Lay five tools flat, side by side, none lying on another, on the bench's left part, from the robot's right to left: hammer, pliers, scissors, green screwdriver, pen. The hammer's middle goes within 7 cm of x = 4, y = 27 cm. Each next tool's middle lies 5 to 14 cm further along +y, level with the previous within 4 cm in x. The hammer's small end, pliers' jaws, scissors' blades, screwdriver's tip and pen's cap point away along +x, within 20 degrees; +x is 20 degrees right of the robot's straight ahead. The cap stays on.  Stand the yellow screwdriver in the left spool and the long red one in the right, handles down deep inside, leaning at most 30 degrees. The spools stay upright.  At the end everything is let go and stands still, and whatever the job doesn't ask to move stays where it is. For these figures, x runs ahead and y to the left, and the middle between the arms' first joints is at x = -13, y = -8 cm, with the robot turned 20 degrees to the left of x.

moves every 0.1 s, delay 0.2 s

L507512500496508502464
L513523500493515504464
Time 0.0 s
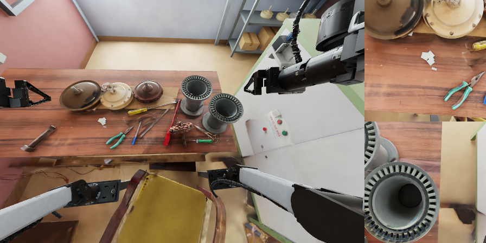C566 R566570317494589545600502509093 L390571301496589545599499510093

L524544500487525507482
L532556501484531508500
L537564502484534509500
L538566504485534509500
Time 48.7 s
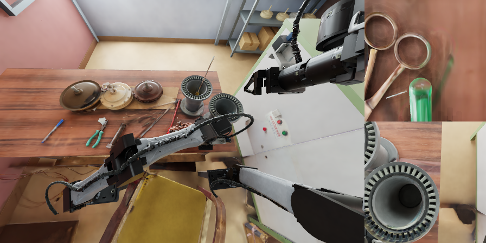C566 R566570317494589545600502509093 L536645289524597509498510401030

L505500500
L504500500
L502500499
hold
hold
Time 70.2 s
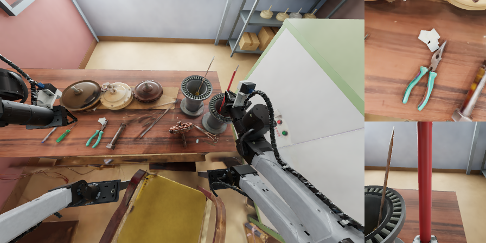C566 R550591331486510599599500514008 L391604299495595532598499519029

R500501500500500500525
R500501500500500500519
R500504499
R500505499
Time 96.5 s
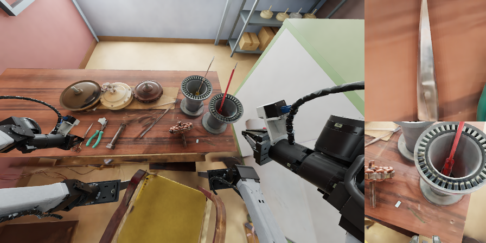C566 R552580281475571566594500535012 L372646291515594531597492476017

L490495518508501504490
L490495518507501504490
L490495518507501504490
L490495518507501504490
L490495518507501504490
L490495518507501504490
L490495518507501504490
L490495518507501504490
L490495518507501504490
L490495518507501504490
L500500500500500500490
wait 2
L499500502
L499497502
L499494503
L495492510502500502490
L491491516504500503490
L489492520505501504490
L487494524506501505490
L489497520505501505490
L491499517504501504490
L492499515504500504490
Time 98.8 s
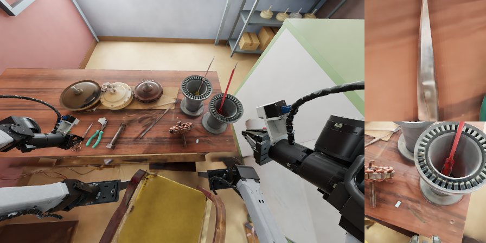C566 R552580281475571566594500535012 L371646292516594531597491476017

L492499515504500504490
L492499515504500504490
L492499515504500504490
L492499515504501504490
L492499515504500504490
L492499515504500504490
L492499515504500504490
L492499515504501504490
L492499515504500504490
L492499515504500504490
L492499515504500504490
L492499515504500504490
L492494515504500504490
L492488515504500504490
L492486515505500504490
L492483516505500504490
L491484517506500505490
L491485517506500505490
L491488517506500505490
L491491517506500505490
L491493517506500505490
L492495516505500504490
L493495515505500504490
L494496515505501504490
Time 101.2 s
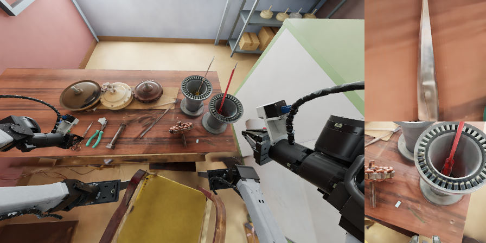C566 R552580281475571566594500535012 L371646292516594532597492476017

L494496515505501504490
L494496515505501504490
L494496515505501504490
L494496515505500504490
L494496513505500503490
L495496512504500502490
L497496509503500502490
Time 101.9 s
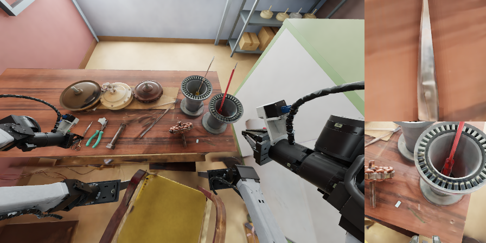C566 R552580281475571566594500535012 L370646293514593533597494475017

L498496507
L498496505
L499496503
L499496502
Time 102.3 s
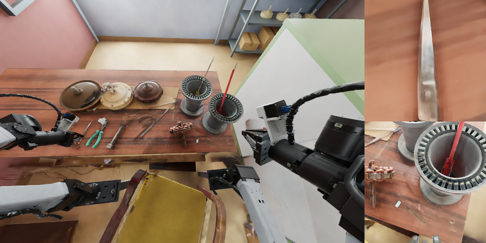C566 R552580281475571566594500535012 L369646295512593535597496475017

L499496502
L499496502
L499497502
L499497502
L500498501
hold
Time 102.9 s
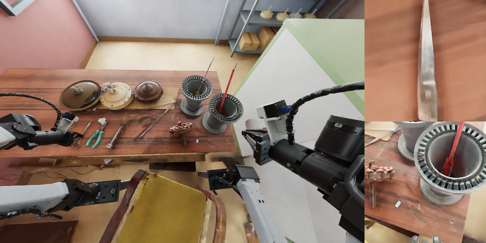C566 R552580281475571566594500535012 L369646296512593535597497475017

hold
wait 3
L500499500501500499524
L500499500501500499524
L500499500501500500520
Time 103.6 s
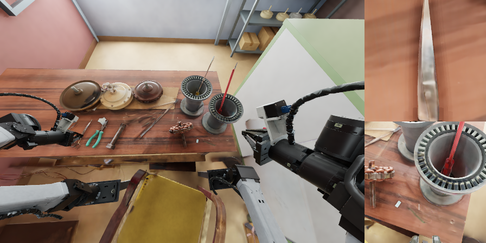C566 R552580281475571566594500535012 L369646296512593535597497475018

hold
hold
hold
L505491495498500498500
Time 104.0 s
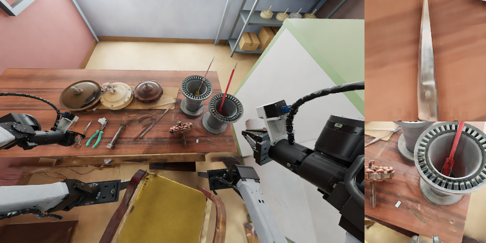C566 R552580281475571566594500535012 L369646296512593535597496475040

L509484490495500496500
L513459486494497494500
L516440483494495493500
L517423483497490494500
L519418482498487495500
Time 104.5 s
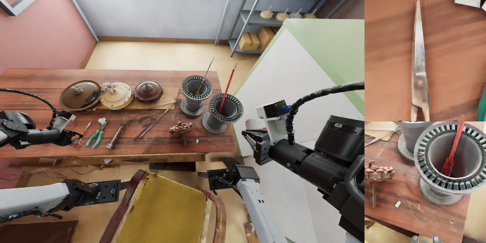C566 R552580281475571566594500535012 L370638295514593534597494476040

L520422481498483494500
L520427481498482494500
L512443489501487497500
L503455497504492502500
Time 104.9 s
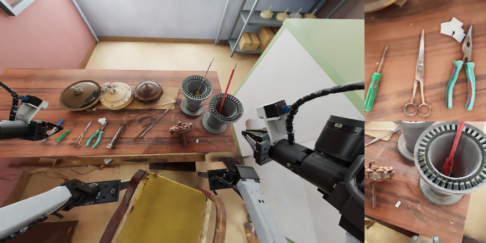C566 R552580281475571566594500535012 L372609294508591541599497487040

L500479499501496502500
L499493500
L499501498498498500500
L498502498
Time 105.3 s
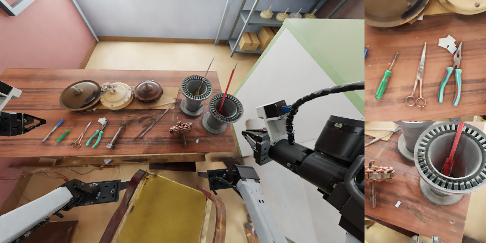C566 R552580281475571566594500535012 L374594293504588547600499494040

L497502499
L497502499
L497501499
L497501500
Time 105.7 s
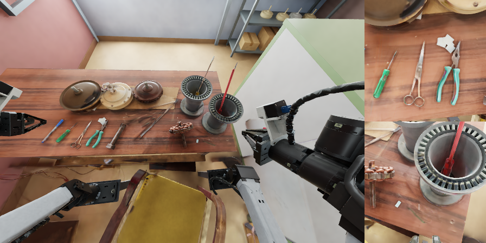C566 R552580281475571566594500535012 L374594293504589546600498495040

L498501500
hold
hold
hold
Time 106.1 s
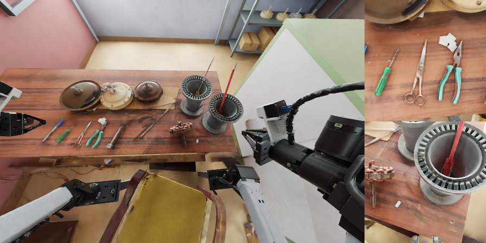C566 R552580281475571566594500535012 L374594293503589545600499496040

hold
hold
hold
hold
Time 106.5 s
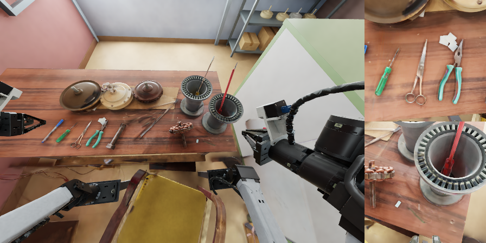C566 R552580281475571566594500535012 L374594293503589545600499496040

hold
hold
hold
hold
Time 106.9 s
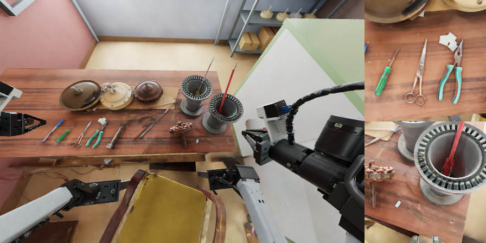C566 R552580281475571566594500535012 L374594293503589545600499496040

hold
hold
hold
hold
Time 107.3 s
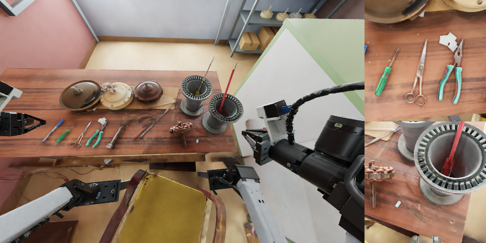C566 R552580281475571566594500535012 L374594293503589545600499496040

done
